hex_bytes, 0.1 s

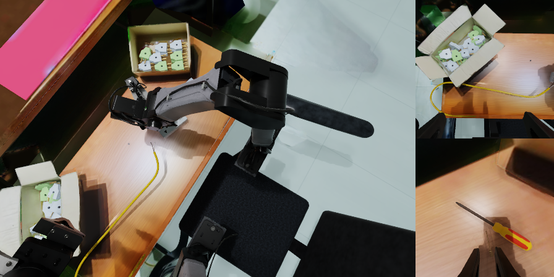R -197 666 240, -31 85 44, 84 2 55, 20. L -284 392 -112, -41 88 26, 53 0 85, 92. Camera 698, 0 98 20, 100 0 0

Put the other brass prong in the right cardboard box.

7F78038027F9807808C5F800800800800800800000
